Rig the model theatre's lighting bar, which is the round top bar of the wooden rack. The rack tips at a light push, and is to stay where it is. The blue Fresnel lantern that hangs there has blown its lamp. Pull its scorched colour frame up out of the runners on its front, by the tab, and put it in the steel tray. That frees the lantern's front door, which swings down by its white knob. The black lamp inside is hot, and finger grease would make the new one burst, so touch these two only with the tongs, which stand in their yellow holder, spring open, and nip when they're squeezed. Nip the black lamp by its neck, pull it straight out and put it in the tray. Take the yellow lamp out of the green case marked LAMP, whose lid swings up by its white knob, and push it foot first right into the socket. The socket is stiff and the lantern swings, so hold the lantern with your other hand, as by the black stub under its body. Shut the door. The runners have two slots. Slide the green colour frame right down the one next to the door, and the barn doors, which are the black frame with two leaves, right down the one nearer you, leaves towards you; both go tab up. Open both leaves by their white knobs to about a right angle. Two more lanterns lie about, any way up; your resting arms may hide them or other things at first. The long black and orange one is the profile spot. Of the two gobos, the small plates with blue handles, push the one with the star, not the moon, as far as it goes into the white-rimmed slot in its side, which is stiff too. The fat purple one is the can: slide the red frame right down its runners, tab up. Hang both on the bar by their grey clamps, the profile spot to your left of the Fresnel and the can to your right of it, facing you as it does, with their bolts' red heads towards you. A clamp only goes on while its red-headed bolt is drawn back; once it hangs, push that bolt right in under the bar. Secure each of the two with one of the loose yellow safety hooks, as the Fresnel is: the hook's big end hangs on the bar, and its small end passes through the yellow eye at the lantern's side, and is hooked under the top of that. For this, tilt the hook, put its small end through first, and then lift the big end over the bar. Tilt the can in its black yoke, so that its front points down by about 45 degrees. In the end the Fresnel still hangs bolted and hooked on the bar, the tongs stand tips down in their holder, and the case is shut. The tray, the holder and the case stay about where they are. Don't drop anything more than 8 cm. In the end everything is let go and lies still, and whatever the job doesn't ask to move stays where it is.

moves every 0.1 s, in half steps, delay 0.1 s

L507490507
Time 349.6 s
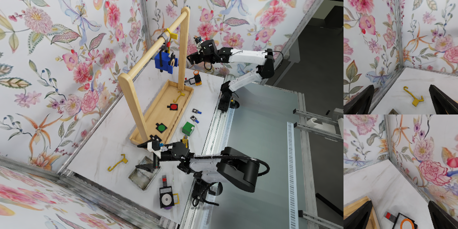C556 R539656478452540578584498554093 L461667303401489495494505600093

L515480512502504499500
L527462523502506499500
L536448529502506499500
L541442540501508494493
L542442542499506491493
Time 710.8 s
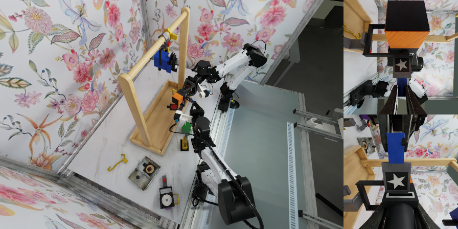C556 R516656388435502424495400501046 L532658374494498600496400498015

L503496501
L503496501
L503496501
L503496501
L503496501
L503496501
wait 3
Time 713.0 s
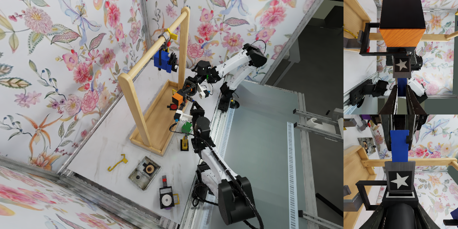C556 R516657388435503424495400501046 L532657374495497600496400497015

L491500508
L489496509
L487490509
L487486509500496500490
L488482511
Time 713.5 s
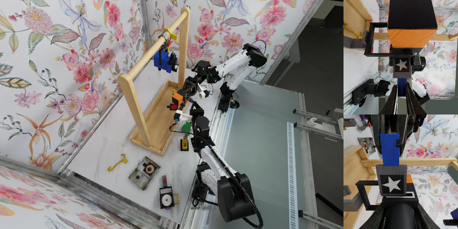C556 R516657388435503424495400501046 L532659375495500600496400500015

L488482508
L489490505
L488490503
L488490503
L488490503
L488490503
L488490503
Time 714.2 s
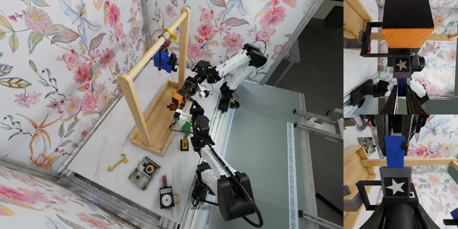C556 R516657388435503424495400501046 L532658375495499600496400499015

L491492504
L492496503
L494498502
L493498500
L494498499
L494498499
L494498499
L493498500
L494498499
L494498499
L494498499
L494498499
L494498499
L494498499
L494498499
L494498499
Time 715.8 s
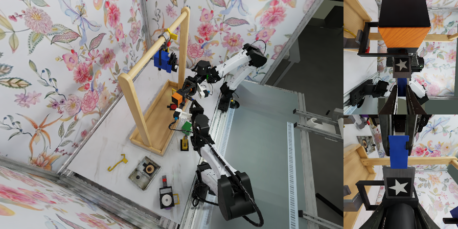C556 R516657389434502425495400501046 L531657376495500600496400499015

L496498501
L496498501
L499498496
L504500492503500501490
L507500488
L510504486
L511508488
L512516492
R495500503 L509526496
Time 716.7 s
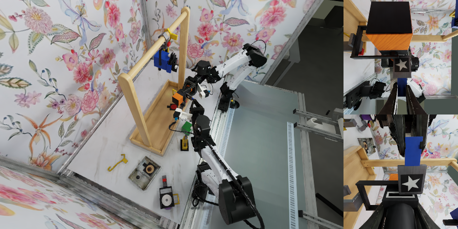C556 R516657388436502424495400501046 L531653374493495600497400495015

R495500503 L511530498494504499490
R495500503 L511530498494504499490
R495500503 L511530498494504499490
R495500503 L511528498494506499490
R495500503 L512528499494506499490
R495500503 L514528500494506499490
L514528500494506499490
L514528500494506499490
L514528500494506499490
L513528498494506499490
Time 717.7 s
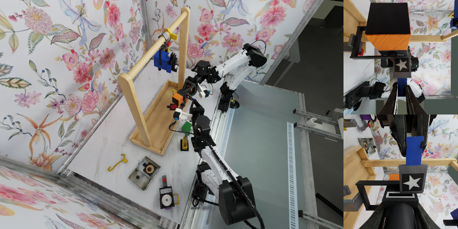C556 R516657388435503424495400501046 L531654374493496600497400495015

L512522499496504498490
L509510499
L510506501
L510504501
L507506500
L507504500
L507504500
L507504500
L507506500
L507506500
L507504500
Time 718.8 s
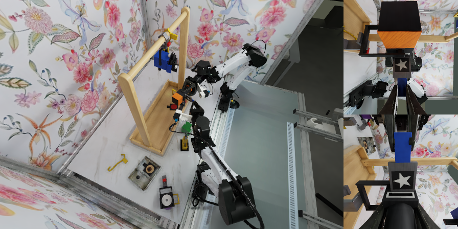C556 R516657389435503424495400501046 L531657374493498600496400498015

L507502500
L507502500
L507502500
L507502500
L507502500
L507502500
L507502500
L504500499
hold
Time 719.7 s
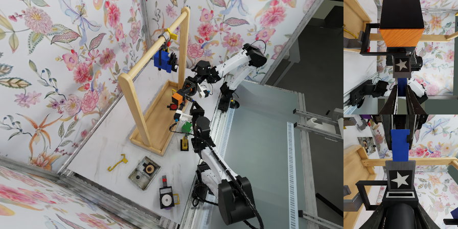C556 R516657389435503424495400501046 L532657374494498600496400498015

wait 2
L499500503
L496500505
L493500507
L491498508497498499490
L494494509
L491490508
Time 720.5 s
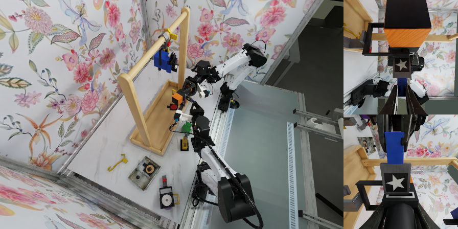C556 R516657389435503424495400501046 L532659374494499600496400499015

L491488511
L488484511
L489478509
L490476507
L492476506
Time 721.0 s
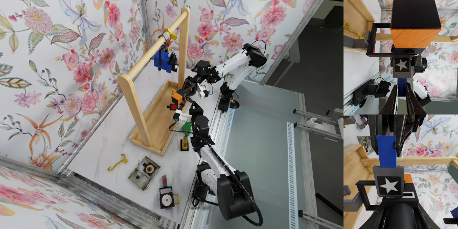C556 R515657389434503425495400501046 L531660376495501600495400501015

L492478506
L492478506
L491478504
L491476504
L491476504
L491476504
L491476504
L491476504
L492482503
L494490502
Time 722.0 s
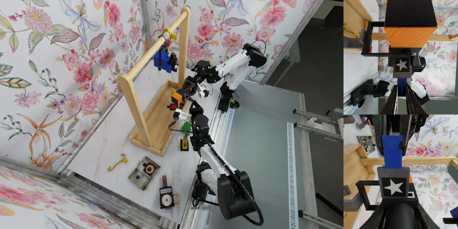C556 R515656389434502425495400501046 L531658376496499600496400499015

R503502498 L494496502
R503502498 L494496502
R503502498 L494496502
R503502498 L494496502
R503502498 L494496502
R503502498 L494496502
R503502498 L493496500
R503502498 L494498499
R503502498 L494498499
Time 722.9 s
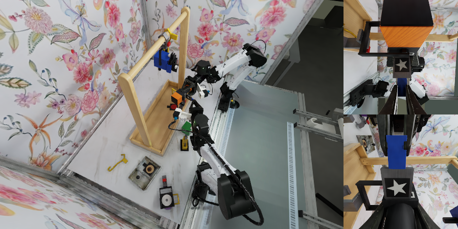C556 R515656389434502425495400501046 L531657376496500600495400499015

R503502498 L494498499
R503502498 L494498499
R503502498 L494498499
R503502498 L499498496
R503502498 L503498491
R503502498 L507498488
R503502498 L511500483503500501490
L509506489
L509514492
L511520495
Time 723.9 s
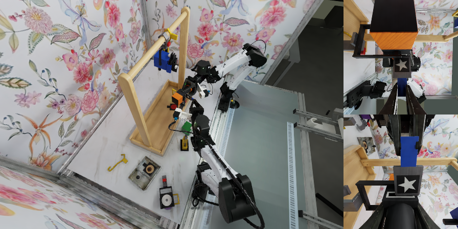C556 R516656389435502424495400501046 L531655375494497600496400497015

L511520495
L508520494
L508520494
L511520495
L511520495
L511520495
L508520494
L511520495
L508520494
L511520495
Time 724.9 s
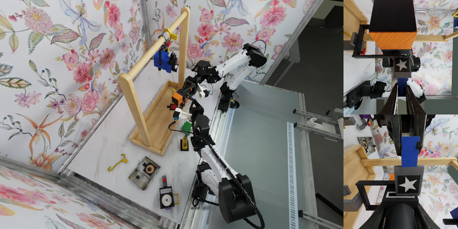C556 R516657389434503425495400501046 L531655375494497600496400496015

L511520495
L511520495
L511520495
L511520495
L511520495
L508520494
L508520494
L508520494
L511520495
L511520495
L511520495
L511520495
L511520495
L511520495
L511520495
L511520495
L511520495
L511520495
L511520495
L510520493
L508520494
L511520495
L511520495
L511520495
L511520495
L514520496
L514526493494504499490
L514532493494504499490
L513534491494504499490
L514534493494504499490
L513530494494504499490
L516524494494504499490
L514524496494504499490
L514524496494504499490
L514524496494504499490
L514524496494504499490
L514524496494504499490
L514524496494504499490
L514524496494504499490
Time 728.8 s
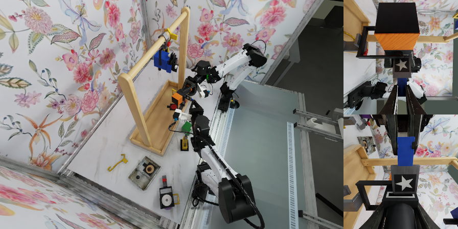C556 R516657389434503425495400501046 L530656374493497600496400497015

L513522494494506499490
L511518495497504499490
L509510499
L507508500
L507504500
